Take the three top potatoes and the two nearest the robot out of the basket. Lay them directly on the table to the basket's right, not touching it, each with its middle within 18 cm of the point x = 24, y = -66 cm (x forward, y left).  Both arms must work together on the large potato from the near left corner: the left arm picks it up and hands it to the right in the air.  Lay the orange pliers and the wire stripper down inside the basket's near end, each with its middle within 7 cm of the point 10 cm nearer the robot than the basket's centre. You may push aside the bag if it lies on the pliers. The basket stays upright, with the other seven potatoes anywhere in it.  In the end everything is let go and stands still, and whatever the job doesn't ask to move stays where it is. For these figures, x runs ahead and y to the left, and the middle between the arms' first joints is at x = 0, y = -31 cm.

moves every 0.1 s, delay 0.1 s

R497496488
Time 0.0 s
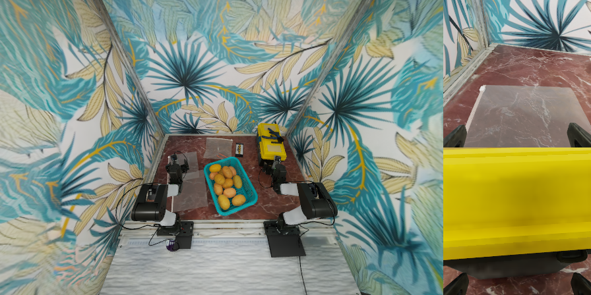C552 R594703373516541590598500483094 L426695373474530592596501527093

R494493475
R489485466498499499500
R483478465497497498500
R482480467495496498500
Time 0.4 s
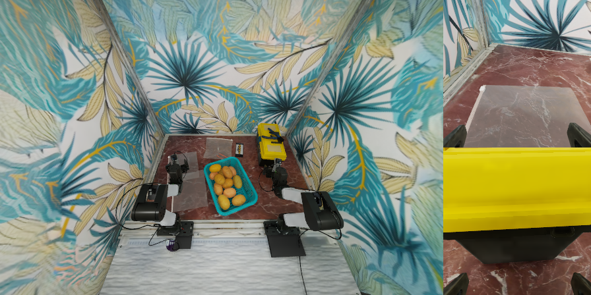C552 R592699366514541590599500485094 L426695373474530592596501527093

R476485463487494496500
R469488460480491493500
R466487465479491492500
R469487469481492492500
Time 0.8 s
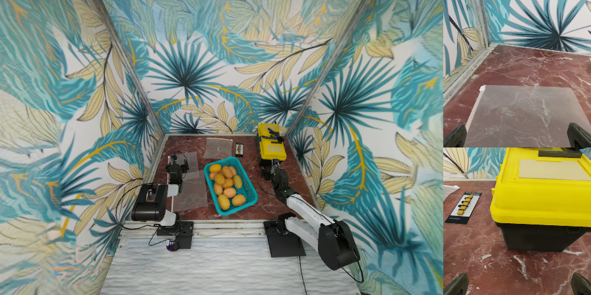C552 R578686356503546589600496499094 L426695373474530592596501527093

R475496471481495491500
R475501473481495491500
R472496477484495492500
R474496482486496493500
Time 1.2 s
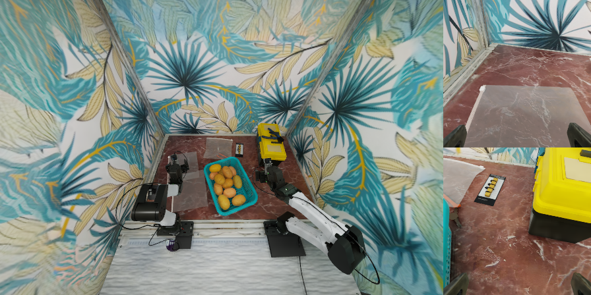C552 R568684350497558581599490510094 L426695373474530592596501527093

R472497484487495492500
R471497486487495492500
R474496489489495493500
R472497491489495494500
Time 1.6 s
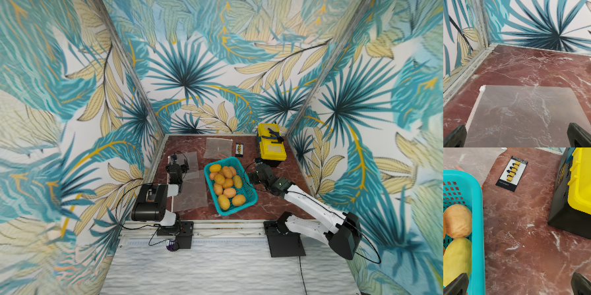C552 R556683345494570572596486522094 L426695373474530592596501527093

R470498491489494494500
R466498491489493494500
R463499491489492494500
R462500491489492495500
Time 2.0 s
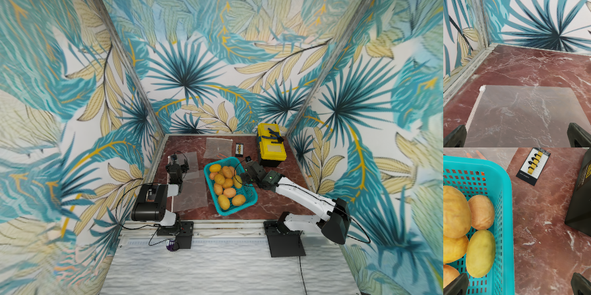C552 R543682344493578562593482533094 L426695373474530592596501527093

R460501491488492495500
R459502490488491495500
R459502489487491495500
R460502489487491494500
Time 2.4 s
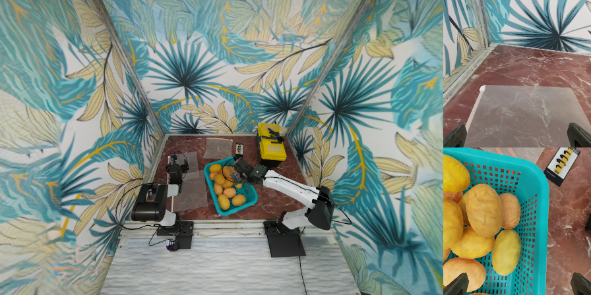C552 R530683343491584553588482543094 L426695373474530592596501527093

R460502488487491494500
R460503487487490494500
R464504486487491494500
R476503488490493494500
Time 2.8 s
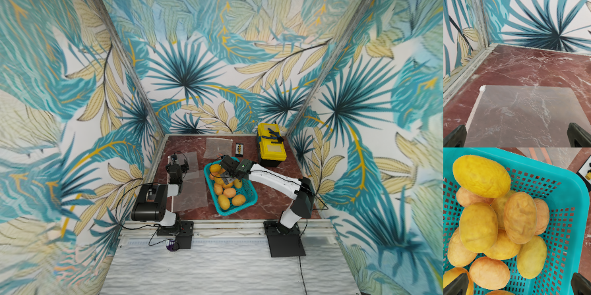C552 R515683342490590543583484553094 L426695373474530592596501527093

R482503488491493494500
R486503489492494494500
R484502490493493495500
R486503490493494495500
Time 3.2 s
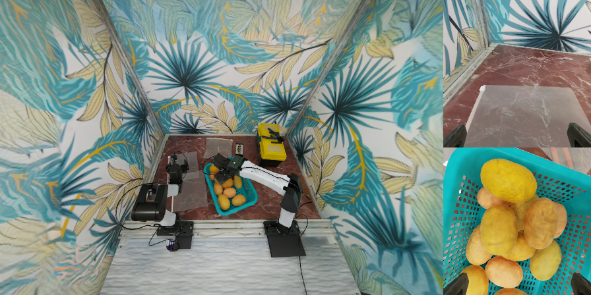C552 R507683341490593535580486559094 L426695373474530592596501527093

R489503490494494495500
R491502491495495495500
R492502491495495496500
R493502492495495496500
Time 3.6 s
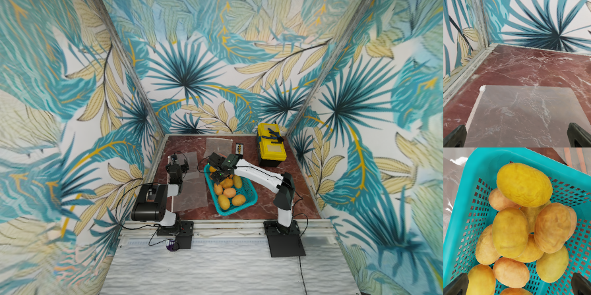C552 R503683340491595531577487562094 L426695373474530592596501527093

R493503492496496496500
R493503492496496496500
R496503492497496496500
R499503493497497497500
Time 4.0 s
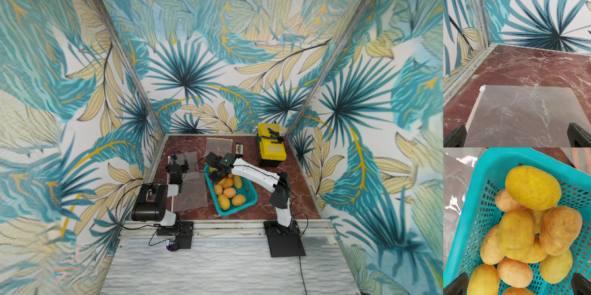C552 R500684340491596528576488564094 L426695373474530592596501527093

R501502494498497497500
R500502495498498497500
R500501495498498497500
R500501495499498498500
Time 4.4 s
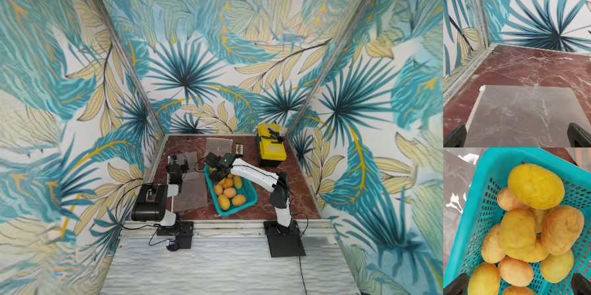C552 R500684339492596527575488565094 L426695373474530592596501527093

R501502495
R501502496
R501502497
R502502499
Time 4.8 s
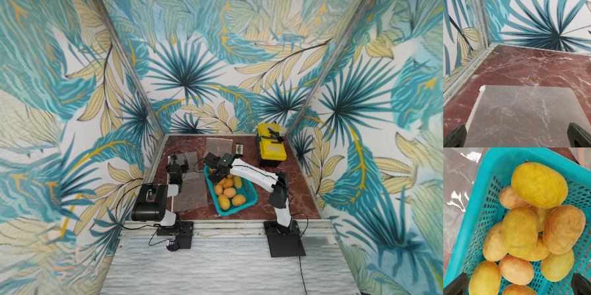C552 R500684338492596527574488566094 L426695373474530592596501527093

R501502499
R501502500
hold
hold
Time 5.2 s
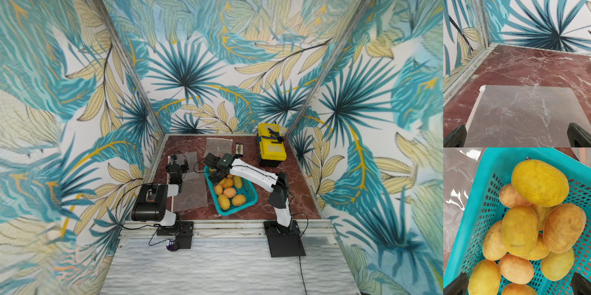C552 R500684338493596526574487566094 L426695373474530592596501527093

hold
hold
hold
R500514503501503502486
R500528505501505503486
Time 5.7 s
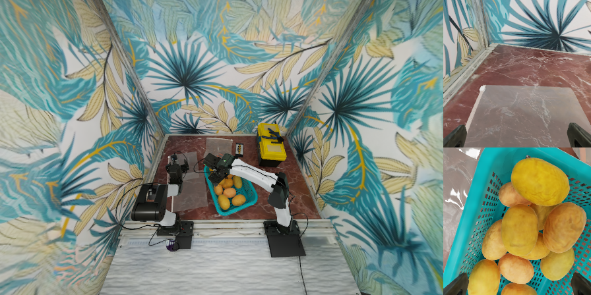C552 R500686338494596526574487566087 L426695373474530592596501527093

R500532507502507505492
R494525513505508508500
R490518517506508511500
R489513518507507511500
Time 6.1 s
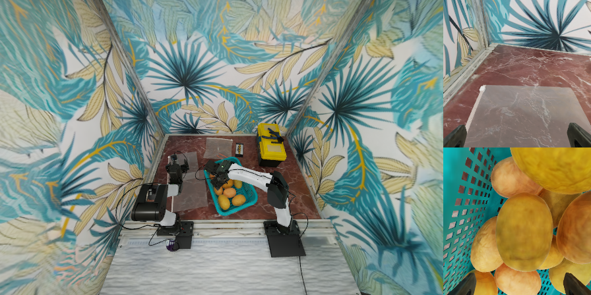C552 R502701336497597524575486564079 L426695373474530592596501527093

R490506517506506510500
R491503518505505508500
R492502518505505507500
R494505516504504505500
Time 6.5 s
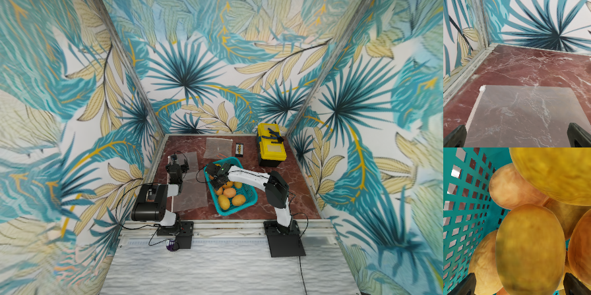C552 R500705339493596527577489562079 L426695373474530592596501527093

R497508513502504503500
R497509512502503503500
R497511511502503502500
R497512510501503502500
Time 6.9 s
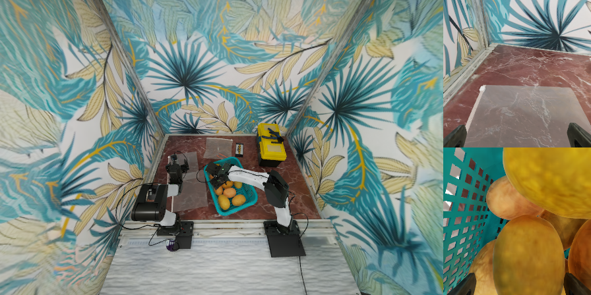C552 R500707341491596528578489561079 L426695373474530592596501527093

R497512510501502501500
R497510510
R498508508
R498505507
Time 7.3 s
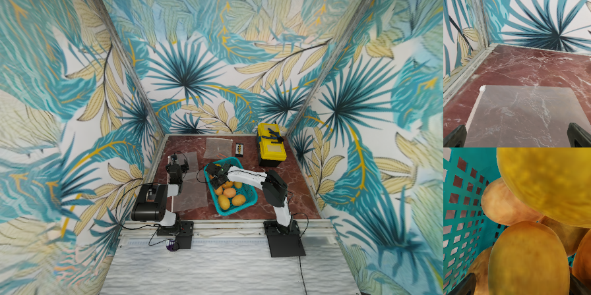C552 R500710342492595529578489561079 L426695373474530592596501527093

R498503507
R499503506
R498503506
R499502505
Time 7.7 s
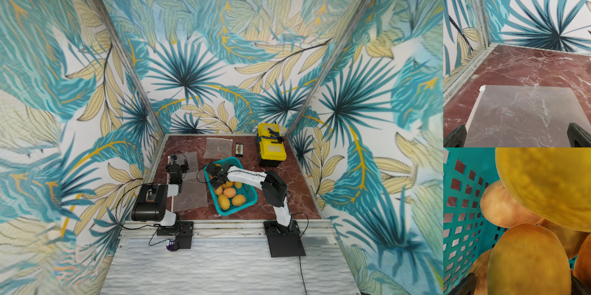C552 R499710342491595529579489561079 L426695373474530592596501527093

R500501504
R500500502
hold
hold
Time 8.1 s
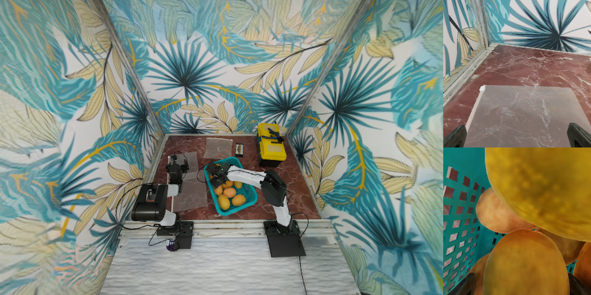C552 R499711343491595529579489560079 L426695373474530592596501527093

hold
R500500500500501500460
R500500500500501500460
R500500499500500500460
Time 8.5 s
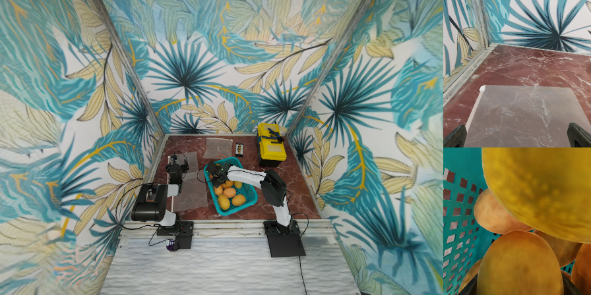C552 R499711343491595530580489560065 L426695373474530592596501527093

R500499500500500501460
R500499500500500501460
hold
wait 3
R501486497500499500490
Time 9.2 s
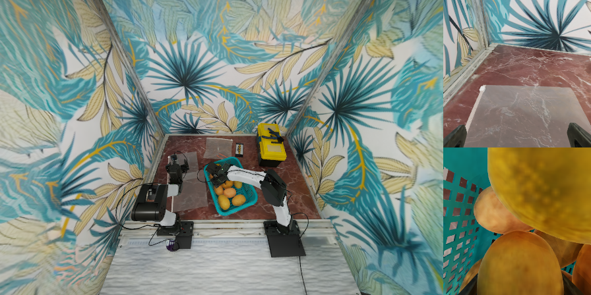C552 R499711343491595529580489560065 L426695373474530592596501527093

R502472495500497500490
R506450492500495500490
R510429491501492500490
R524420493502490502490
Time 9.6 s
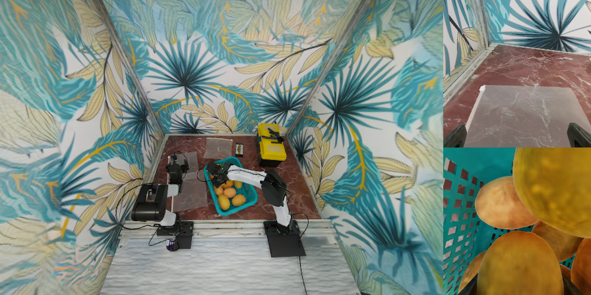C552 R501706342493596526578489562065 L426695373474530592596501527093

R522434496503492503490
R536444495502491501490
R544465498501491499490
R551478498501491497490
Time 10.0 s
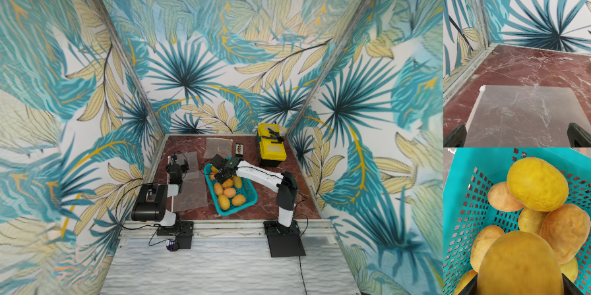C552 R508690341487595527574491567065 L426695373474530592596501527093

R551482499501491498490
R532482500502492500490
R529483501503492502490
R533484501503491502490
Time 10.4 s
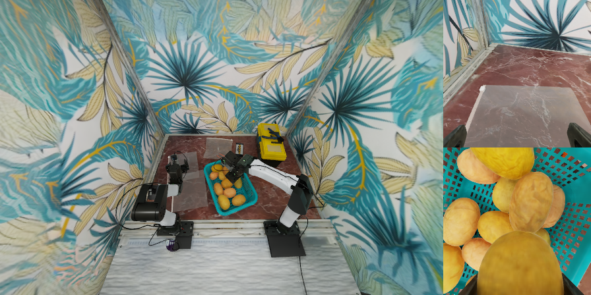C552 R522688342489596526571490570065 L426695373474530592596501527093

R541485501503491502490
R528482504504493503490
R527482505505492503490
R529486503504491502490
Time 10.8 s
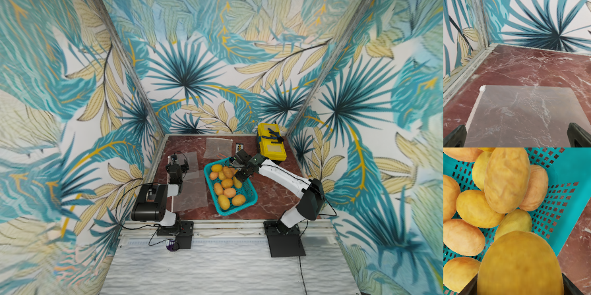C552 R534687342487596525568490573065 L426695373474530592596501527093

R537489501503490502490
R528486503504492502490
R527486502504491502490
R529489502504490502490
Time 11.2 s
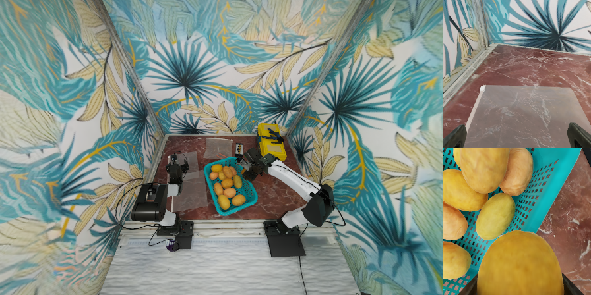C552 R546686343486596525565490576065 L426695373474530592596501527093

R537492500503489502490
R528490502503492502490
R525490501504490502490
R527492500503489502490
